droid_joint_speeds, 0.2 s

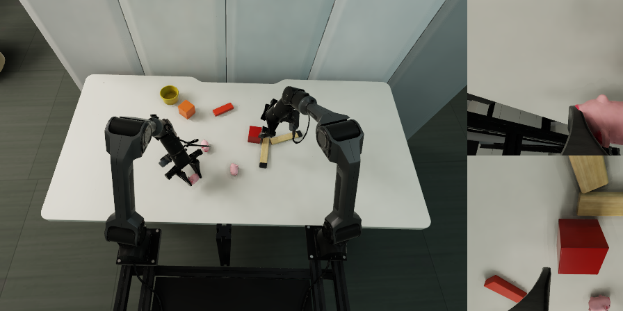R joints 17 125 -88 23 51 101, 422 -119 95, 6 37 -93, -99 17 1, 78. L joints -9 127 -64 -36 63 -31, 232 145 40, -53 -43 -73, 70 -71 -9, 41. Camera -189 25 1021, 47 -3 -88, -2 -100 2

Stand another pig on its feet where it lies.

[0.00, 0.00, 0.00, 0.00, 0.00, 0.00, 0.22, 0.00, 0.09, -0.01, -0.02, -0.06, 0.05, 0.60]
